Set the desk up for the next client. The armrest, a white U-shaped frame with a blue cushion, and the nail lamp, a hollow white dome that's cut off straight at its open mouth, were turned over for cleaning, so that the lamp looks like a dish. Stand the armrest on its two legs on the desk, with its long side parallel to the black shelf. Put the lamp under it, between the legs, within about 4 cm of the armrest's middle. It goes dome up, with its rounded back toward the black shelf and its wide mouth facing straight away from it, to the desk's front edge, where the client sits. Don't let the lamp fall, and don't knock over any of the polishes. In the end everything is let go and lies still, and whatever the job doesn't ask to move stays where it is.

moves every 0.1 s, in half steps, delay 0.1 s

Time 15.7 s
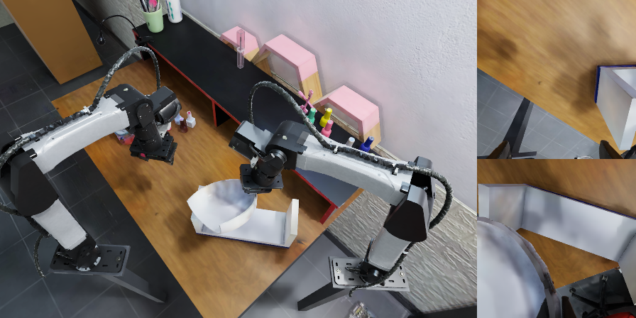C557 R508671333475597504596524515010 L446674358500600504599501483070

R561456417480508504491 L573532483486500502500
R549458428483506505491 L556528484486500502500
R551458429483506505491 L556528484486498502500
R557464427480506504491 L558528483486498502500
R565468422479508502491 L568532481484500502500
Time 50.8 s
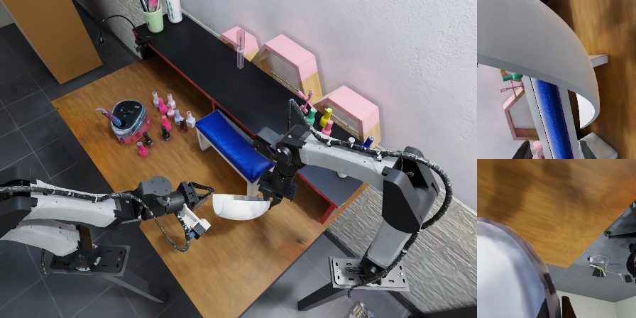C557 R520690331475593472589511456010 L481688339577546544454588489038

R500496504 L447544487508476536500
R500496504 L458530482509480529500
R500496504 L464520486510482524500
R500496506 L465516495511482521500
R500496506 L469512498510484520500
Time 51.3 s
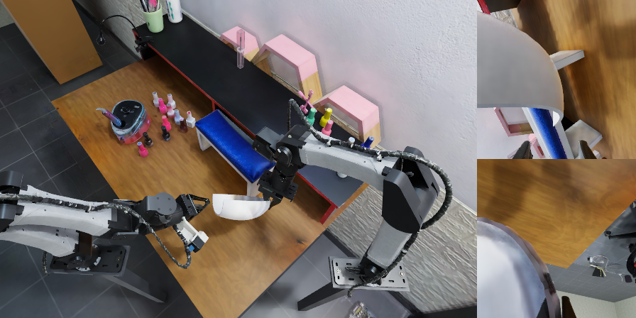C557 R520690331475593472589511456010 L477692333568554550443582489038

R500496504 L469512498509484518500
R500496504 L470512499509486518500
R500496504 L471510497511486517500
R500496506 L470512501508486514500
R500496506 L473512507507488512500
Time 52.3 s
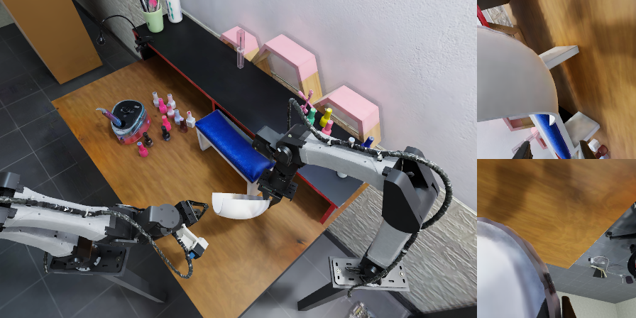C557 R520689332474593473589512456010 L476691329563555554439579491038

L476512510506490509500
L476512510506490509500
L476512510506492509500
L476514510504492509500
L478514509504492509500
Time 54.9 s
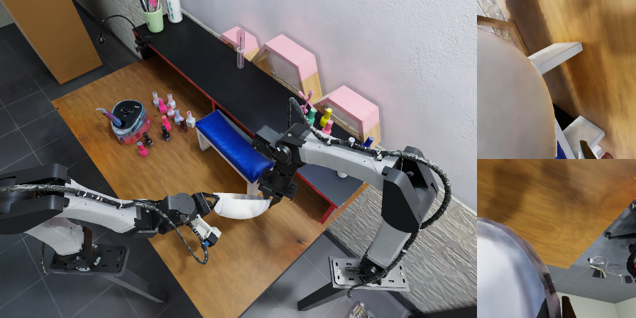C557 R521689332476593473589510456010 L484698340562554556439579491038

L507520517
L503516514
L497514510
L492514507500500506500
L491516506500498506500
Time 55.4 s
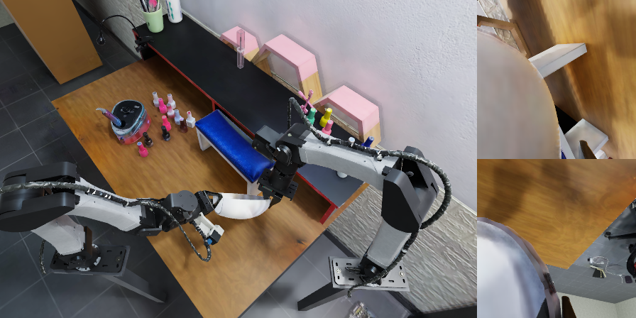C557 R521689332476593473589510456010 L486699341563554556440580492038

L491516506500498506500
L490516506501498508500
L490516506501498508500
L490516506501498508500
L490516506501498508500
L489518505501498508500
L489518505501498508500
L489518505500498506500
L489516505500498506500
L489516505500498506500
L489514505500498506500
L491518506500498506500
L493522505500498506500
L493520505500498506461
L493516505502498506461
L491516504500498506483
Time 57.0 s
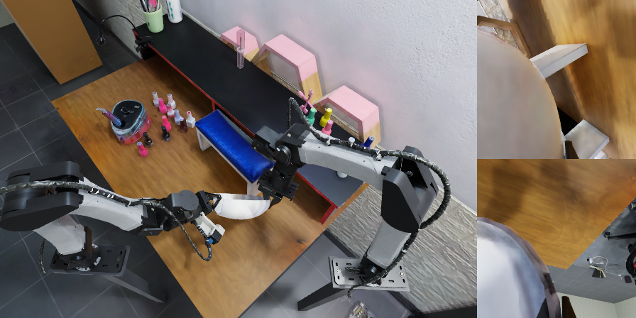C557 R521690332476593473589510456010 L486700342563553556440580491015

L490518502501500508488
L489518500501500508488
L489518500501500508488
L489518500501500508490
L489518500501500508490
L489518500501500508490
L489518500501500508490
L489516500501500508490
L489516500501500508490
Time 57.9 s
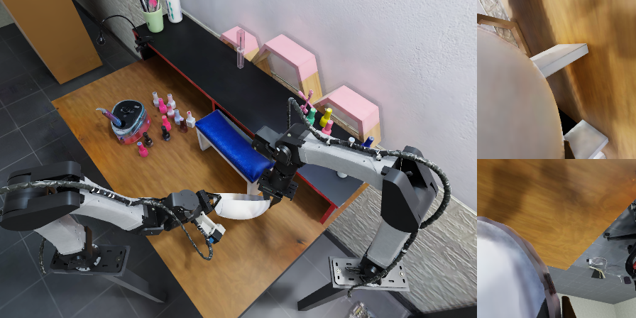C557 R521690332476593473590510457010 L487700342563553556441580491012

L489516500501500508490
L489516500501500508490
R497498499 L488516498501500508490
R497498499 L488516498501500508490
R497498499 L488514498501500508490
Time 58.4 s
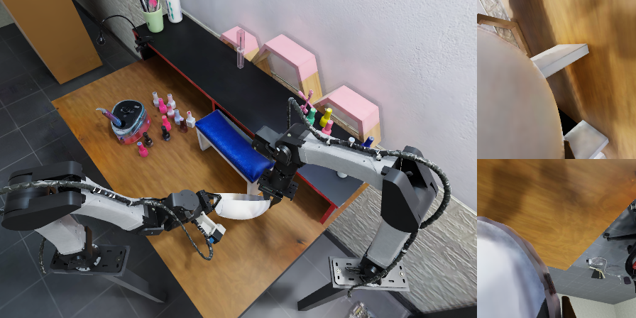C557 R521690332477593473590510457010 L487700342563553556441580491012

R497498499 L488514498501500508490
R496498500 L488516498501500508490
R496498500500500500527 L488514498501500508490
R497498499500500500527 L488514498501500508490
R498498501500500500521 L488514498501500508490
R509506501 L498494501
R513510501503498492500 L509478505502496488490
R516510502503498492500 L511472506500496485490
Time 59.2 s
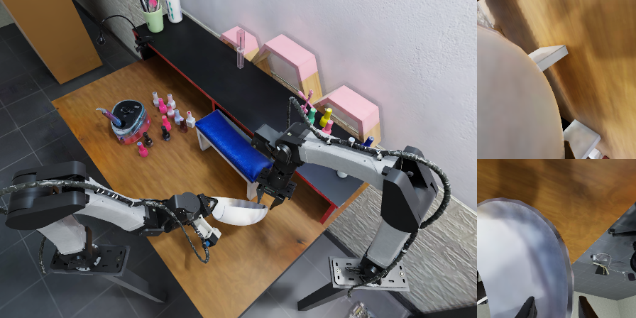C557 R518688332472592471588513455035 L484705341559559555433573493012

R524482512505498491500 L511472506500496485490
R532456521504498490500 L511472506500496485490
R535444522504496490500 L511472506500496485490
R545440525504496488500 L511472506500496485490
R554446521500496483500 L513472505500496485490
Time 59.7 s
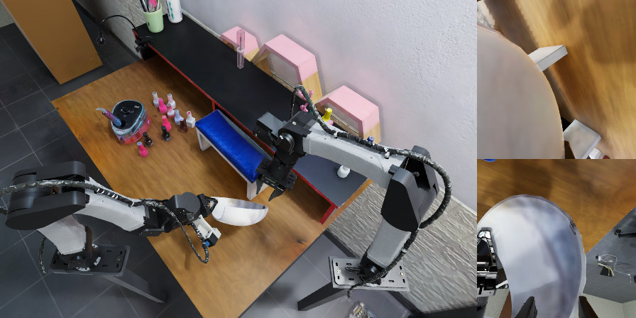C557 R517679336468591475587517454035 L484705341559560555432573493012

R554460515499494481500 L511472506500496485490
R558492511499494481500 L488464487491492478490
R563528507498494479500 L468454470482488473490
R566542508498496479500 L452446457476486469490
R556538505499494481500 L453440452472484462490
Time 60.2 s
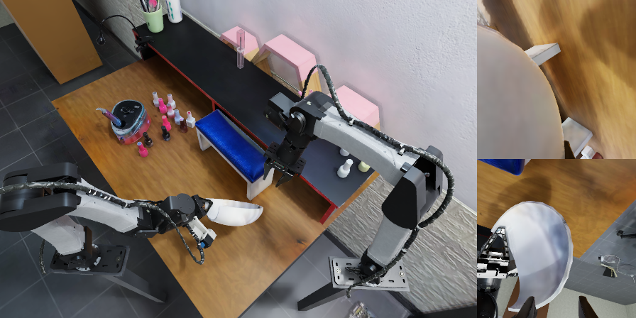C557 R523671342467591476586518452035 L477704339558560554435575487012

R541528500501492482500 L452448446464484460490
R533522495502492484500 L460466456467484468490
R530520494502492484500 L458472455464484469490
R530520494502494484500 L455474454459482467490
R530520494502494484500 L449468454453482465490
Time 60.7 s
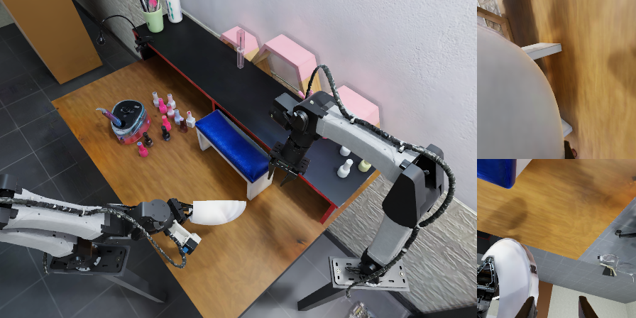C557 R525672343467591476586518452035 L468698331563559550448580471012

R530520494502494484500 L453464459451480464490
R530520494502494484500 L462462466447480465490
R530520494502494484500 L465468471446480468490
R530520494502494484500 L471470482446482473490
R528518495502494484500 L477464490446480473490
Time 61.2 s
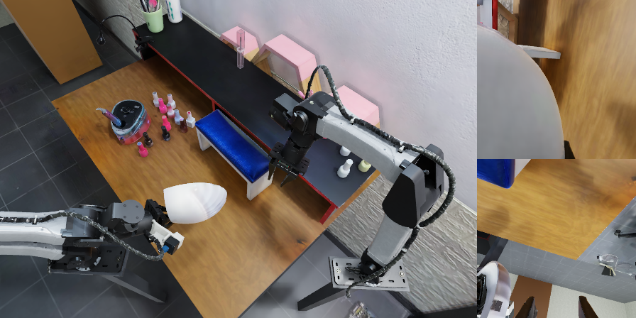C557 R525673343468592475586517453035 L459691325570558542468578445012

R522512495502496488500 L489454500446482473490
R514506497501498493500 L505436502447484465490
R509504496 L519420510449484460490
R506502498 L527416513451486459490
R506502498 L531420518451488459490
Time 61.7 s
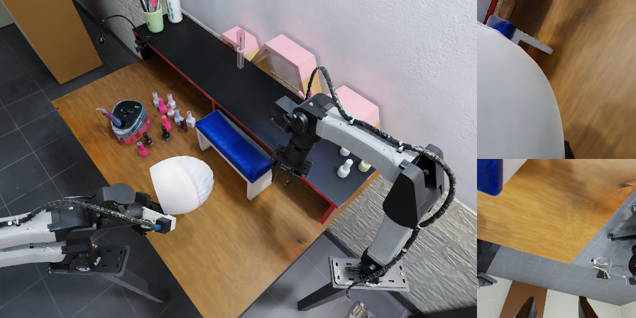C557 R528674342473593476588514454035 L454687328571562534489556418012

R506504498 L535424522454490461490
R506504498 L540432523454492461490
R506504498 L542436524456494460490
R506502498 L545442527457492457490
R506502498 L550438532462492455490
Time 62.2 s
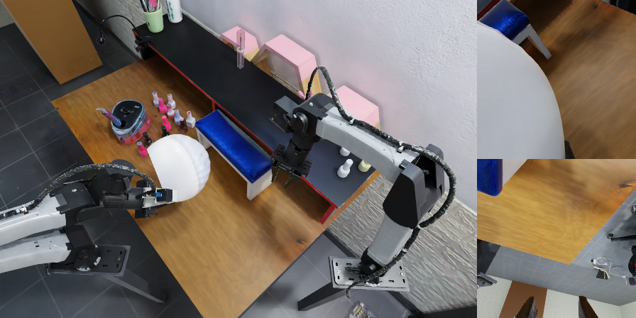C557 R528674342473593476588514454035 L456685333573564524506529404012

R504502498 L551448535464492454490
R504502498 L550458538466492453490
R504502498 L548474539466492453490
R503502497 L545490536467492455490
R503502497 L537514528468494459490
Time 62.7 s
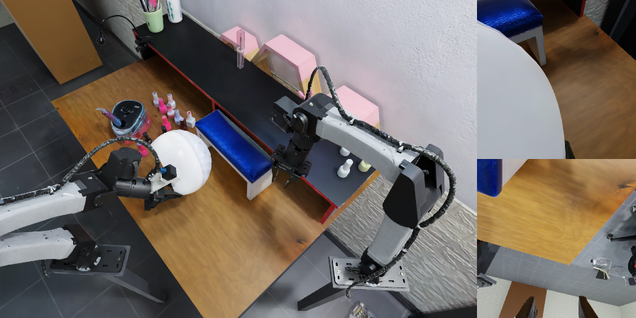C557 R528675342473593476588513454035 L460689340580559515521496402012

R504502498 L533528523469494461490
R503502497 L532506519483498464490
R503502497 L533500523488498464490
L533500528491500463490
L530500525495500467490
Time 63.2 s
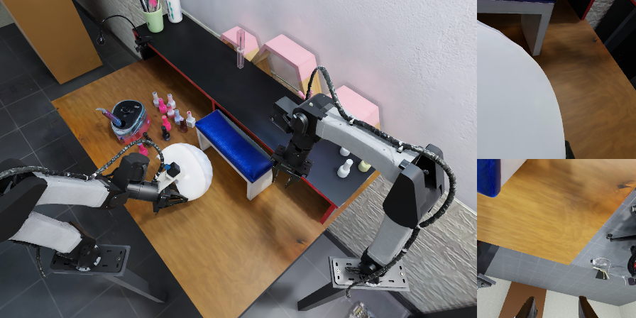C557 R528675342474593476588513454035 L462704343585552507528466410012

L524514521494500470490
L527508519498502468490
L528510525499502470490
L525504524502502473490
L528488525508504473490
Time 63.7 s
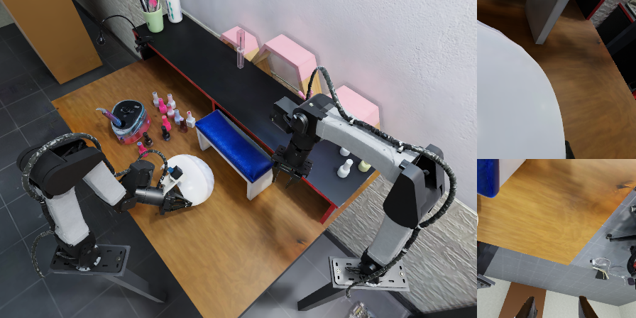C557 R528675342474593476588513454035 L462717344587549503531450419012

L530478527511504474490
L528476525512504476490
L524476522513504479490
L520480518512506482490
L518480517510506483490
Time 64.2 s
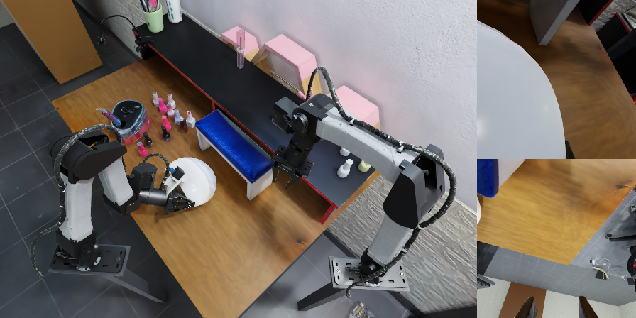C557 R529675342474593476588513454035 L465720346589545504530447421012

L517482515508506484490
L516486513508506484490
L515482511509506485490
L515476509510506487490
L515470509512506487490
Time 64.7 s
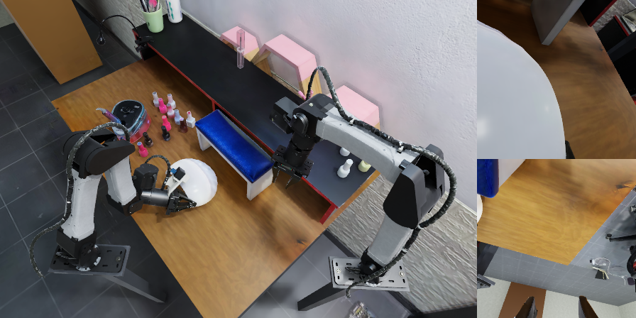C557 R529675342474593476588513454035 L465723347590543503529445422012

L515470509512506487490
L515470509514506486490
L512472508513506488490
L511474506513506488490
L511474506511506489490
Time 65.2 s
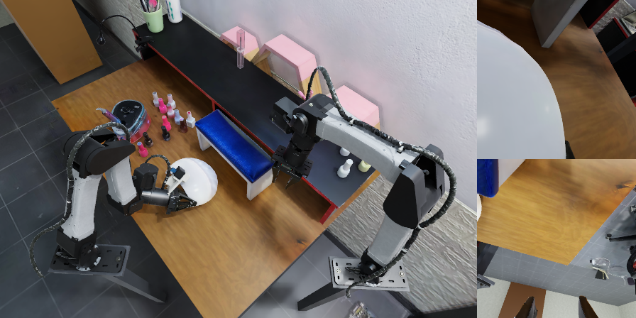C557 R528675342474593476588513454035 L466723348591542504529445422012

L511474506511506489490
L511474506511506489490
L511474506511506489490
L511474506511506489490
L511476506511506491490
L509482505510504492490
L504486505507504495490
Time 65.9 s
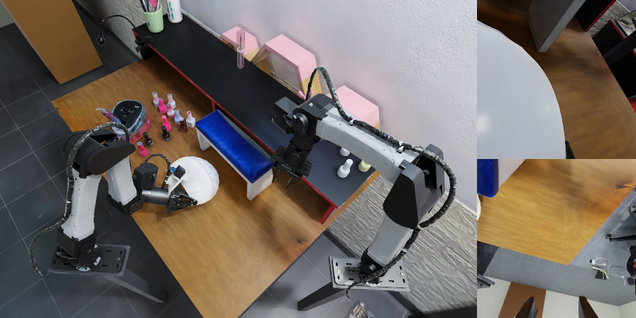C557 R528675342474593476588513454035 L467721348592539503526446420012

L503490503506502498490
L501494502
L501494502
L501494502
L503494501
L501496502
L501494502
L501494502
L501494502
L501494502
L501494502
L526506515506502498490
L549516530505504496490
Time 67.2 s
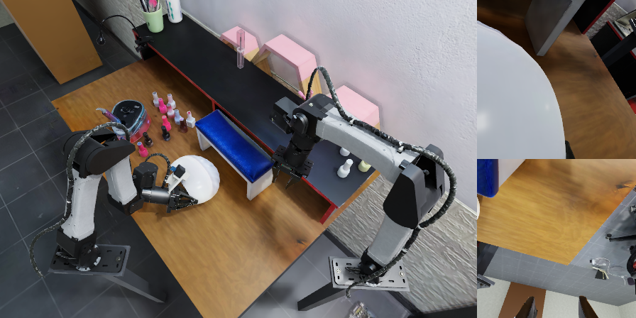C557 R528675342474593476588513454035 L467720349593538503525447419012

L556522536503504497490
L560534532497502499490
L561540527494500500490
L550540523492498501490
L551542529493496503490
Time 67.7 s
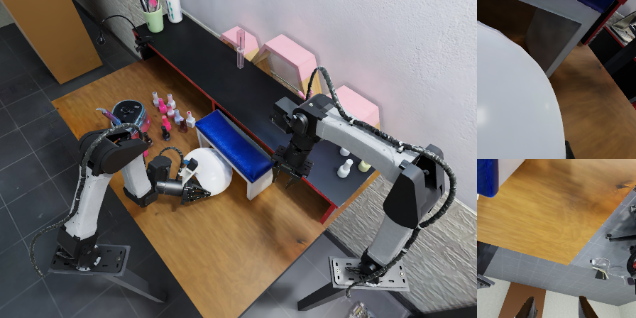C557 R528675342474593476588512454035 L478722357594533501519449416012

L549540534493494505490
L539536527493494505490
L536538524494494507490
L529542518492494507490
L532546519490494508490
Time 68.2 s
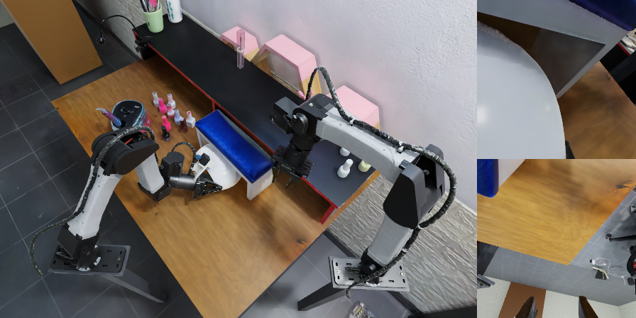C557 R528675342474593476588512454035 L487724364595531501517450415012

L522540511490496508490
L516540507492496507490
L513540505492496507490
L515542505494496507490
L512540504494494507490
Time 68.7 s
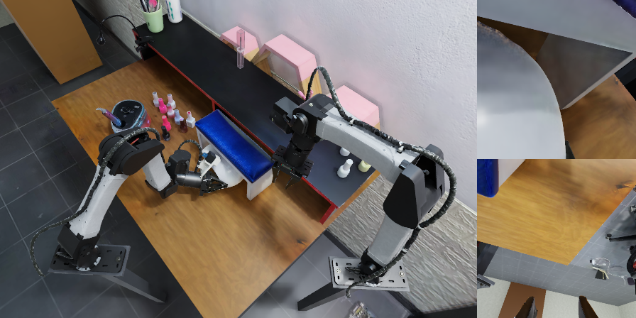C557 R528675342474593476588512454035 L492728368595531501517450415012

L512538502493494505490
L512538502493494505490
L512538504495496504490
L512534504497496503490
L509528501
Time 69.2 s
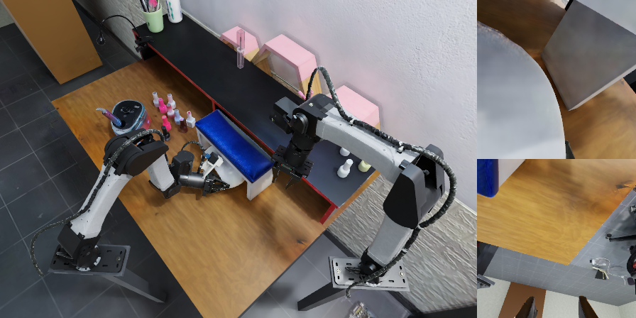C557 R528675342474593476588512454035 L493731369595532501518449416012

L506524498497496503490
L505522496497496503490
L505520496497496503490
L505520496497496503490
L505520496497496503490
L505520496
L505520496
L505518496
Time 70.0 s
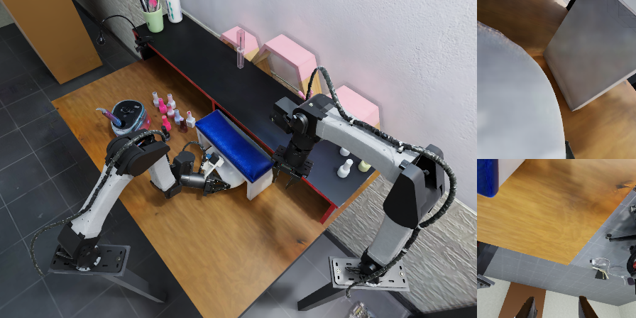C557 R528675342474593476588512454035 L494732369595532501519448417012

L503510501
L502500506
L500498506
L500498504
hold
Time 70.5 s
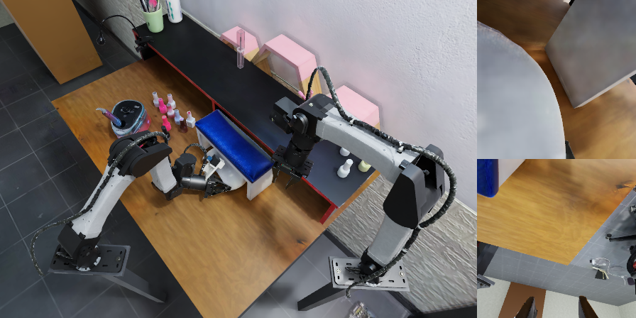C557 R528675342474593476588512454035 L494734368594533502520447417012

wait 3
L501500502502498499516
L501498502502498499516
L501500502500500500514
L497508499
L496512495495500504500
L493514494493500505500
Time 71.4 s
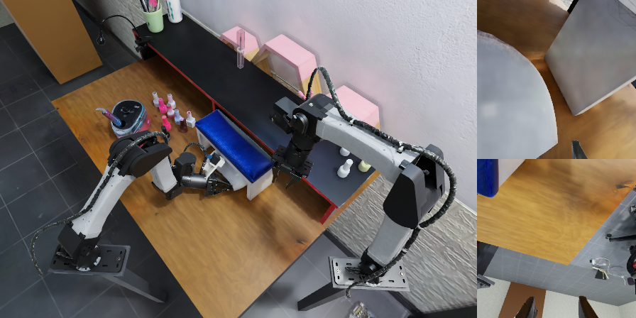C557 R528675342474593476588512454035 L495732370595531503519450415027

L493516492493500505500
L473510492492500507500
L455504490492500507500
L439496488491500506500
L431482489491502506500
